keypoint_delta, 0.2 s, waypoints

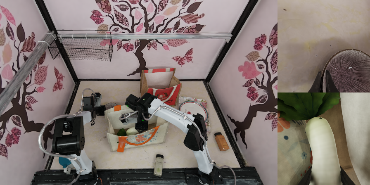R 22 753 357, -9 99 -8, 8 9 99, 42. L -236 840 545, 25 71 66, 97 -22 -13, 7. Camera 896, 1 77 64, 100 -2 0

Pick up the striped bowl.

R503506501509499485513503508 L500484499494504499507501497
